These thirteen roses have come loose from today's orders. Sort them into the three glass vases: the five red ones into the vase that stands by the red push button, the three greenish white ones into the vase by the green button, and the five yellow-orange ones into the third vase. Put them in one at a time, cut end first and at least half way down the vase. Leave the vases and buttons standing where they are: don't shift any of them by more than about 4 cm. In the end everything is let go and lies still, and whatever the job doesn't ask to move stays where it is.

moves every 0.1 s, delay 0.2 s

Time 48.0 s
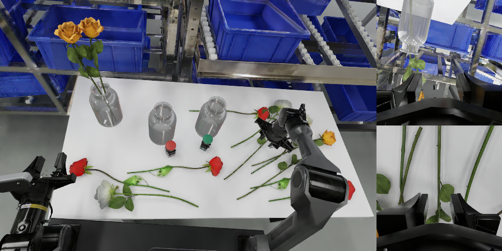C561 R603693342510599510431500573031 L425658306492524597403521487047

R502525501
R502522501
R502522501
R502520500
R501518500
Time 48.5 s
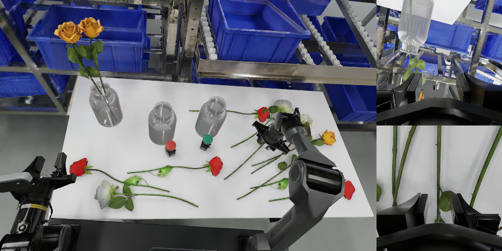C561 R604701343510599510431500572031 L425658306492524597403521487047

R501517500
R501515499
R501515499
R501516499
R500514499
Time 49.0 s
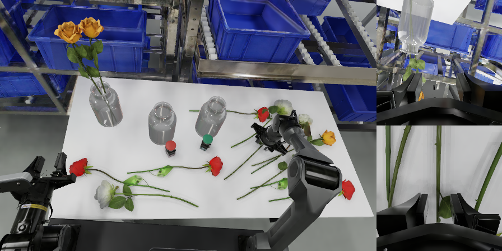C561 R604705344510599510431500572031 L425658306492524597403521487047

R500511498500500500469
R500508498500500500470
R500507498500501501485
R500507498
R500506498
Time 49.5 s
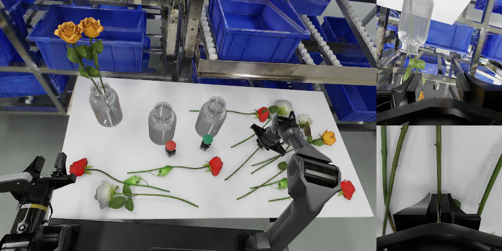C561 R605708344510599510431500573003 L425658306492524597403521487047

R499506498
R499506498
R499506498
R500506498
R499506498
R499506498
R499506498
R499506498
R499506498
R499506498
R499488498
R499470497500500500500
R496448505505500499500
R494430517512500498500
R490420528520499498500
R486418533524498498500
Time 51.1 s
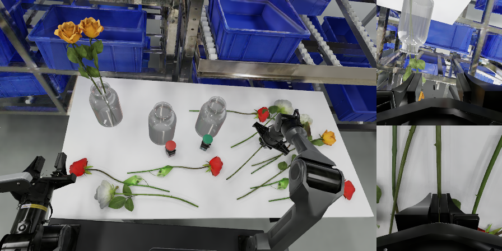C561 R605700344511599512432499573001 L425658306492524597403521487047

R482417533526498498500
R481415533528498498500
R479412532530497498500
R478409531532497498500
R476407528533495499500
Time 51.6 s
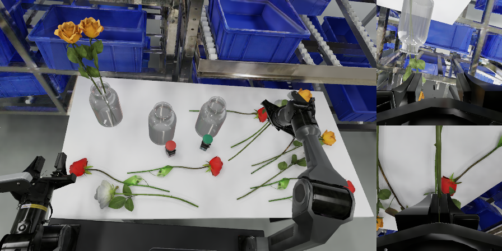C561 R601670355515590540430481569001 L425658306492524597403521487047

R475405526534495499500
R472403522534493498500
R468401519535492499500
R465400516535490498500
R463399513536489498500
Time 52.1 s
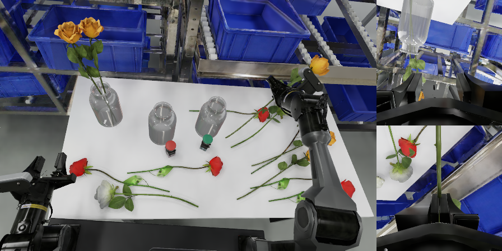C561 R592640363514570570427460555001 L425658306492524597403521487047

R458399509536487497500
R453399506537486496500
R447401504537484495500
R442403501537483494500
R436408498537482493500
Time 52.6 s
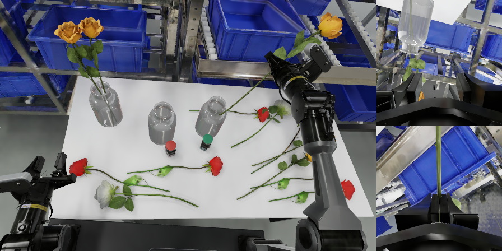C561 R577611368504541591419448526001 L425659306492524597403521487047

R431413495537481492500
R425422493536480492500
R421431493535480492500
R416446493532481493500
R414456491530481494500
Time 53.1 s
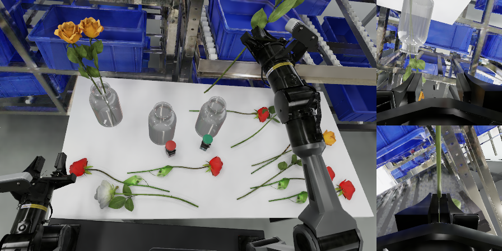C561 R551586369482507598411456486001 L425659306492524597403521487047

R414465487528482495500
R414469483528483496500
R416473477528484497500
R418475473527485499500
R422477467526486501500
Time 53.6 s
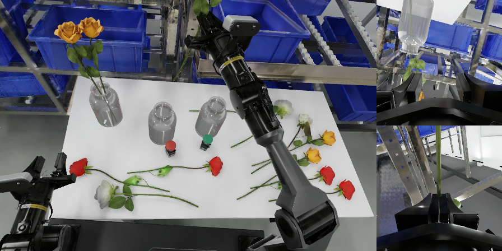C561 R515583370456488589414478454001 L425659306492524597403521487047

R425478462525487503500
R433478459524489505500
R439478457523490506500
R451476458521491508500
R459474459519492509500
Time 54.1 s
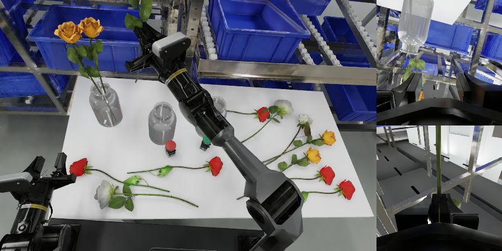C561 R479591362437477574424499435001 L425659306492524597403521487047

R471470462517494510500
R479468465515495510500
R493463473513497511500
R503459481510498512500
R510457485508499512500
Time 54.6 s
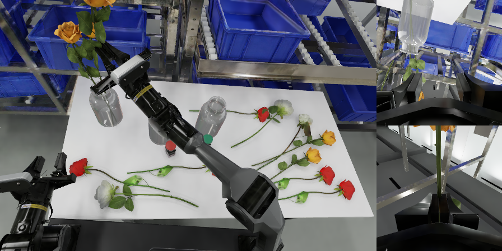C561 R459598352428471563432511428001 L425659306492524597403521487047

R512456486508499512500
R512457486508499512500
R512457486508499512500
R511462487507499511500
R508472490505499508500
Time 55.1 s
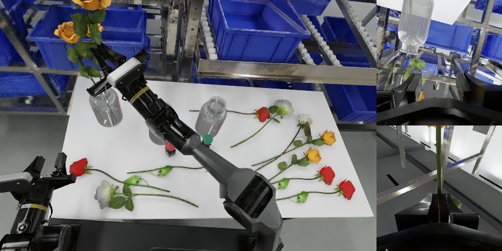C561 R458596351429467562432512428001 L425659306492524597403521487047

R505483493503499504500
R501495497
R499501500
R499503501
R499504501
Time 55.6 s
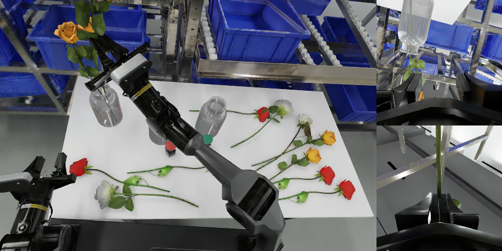C561 R461586348432457559431510428001 L425659306492524597403521487047

R499503501
R499503501
R499503501
R499503501
R499503502
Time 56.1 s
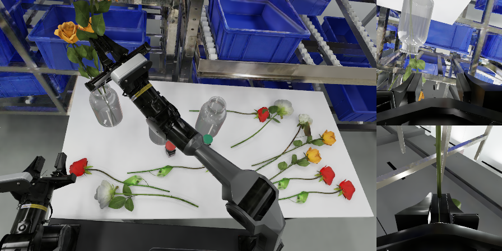C561 R460586348431457559432510428001 L425659306492524597403521487047

R499503502
R499502501
R500502501
R500502501
R500502501
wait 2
R496511504
R492520506
R488530509
R486536510
R488535508
R490531505
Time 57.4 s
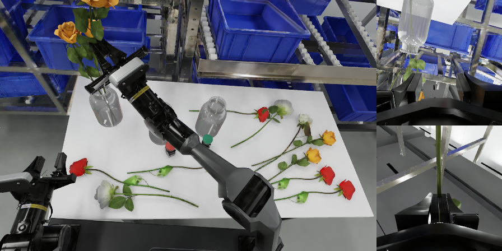C561 R458593350431459559432510428001 L425659306492525597403521487047

R494526502
R496525499
R492522502499500500500
R487520506498500498500
R481521511496500495500
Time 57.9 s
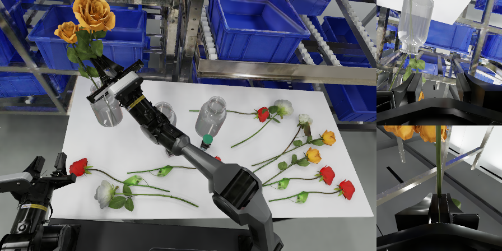C561 R455607353430460559432511427001 L425659306492525597403521487047

R477522515495501493500
R476526516495501491500
R477528516494501490500
R483523512495501492500
R485525511495501492500
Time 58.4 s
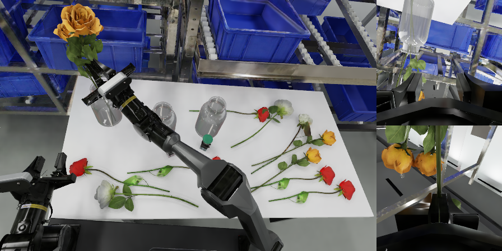C561 R447620359427472562433513427001 L425659306492525597403521487047

R487524511495501493500
R490517509497500494500
R493519508496501493500
R496518508496501494500
R498514508497501494500
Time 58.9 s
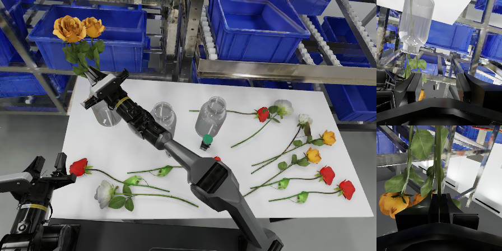C561 R441637365425490565434514427001 L425659306492525597403521487047

R500510507498501496500
R502505506499501497500
R503499504500501498500
R503495504
R503489503502501500500
